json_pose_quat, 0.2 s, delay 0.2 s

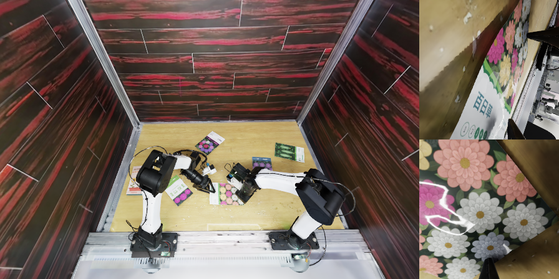R 201 -111 15, 5 6 -100, 71 -71 -1, 0. L 226 50 24, -42 -71 -56, -29 -48 83, 33. Camera -126 50 892, 63 1 -78, -1 -100 -2
{"right": {"position": [0.201, -0.111, 0.015], "rotation": [0.018, -0.923, -0.384, -0.036], "gripper": 0.000}, "left": {"position": [0.226, 0.050, 0.024], "rotation": [0.452, 0.852, -0.235, -0.123], "gripper": 0.033}}

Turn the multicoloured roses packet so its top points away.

{"right": {"position": [0.201, -0.111, 0.037], "rotation": [0.015, -0.920, -0.390, -0.039]}, "left": {"position": [0.219, 0.017, 0.061], "rotation": [0.496, 0.825, -0.249, -0.112]}}
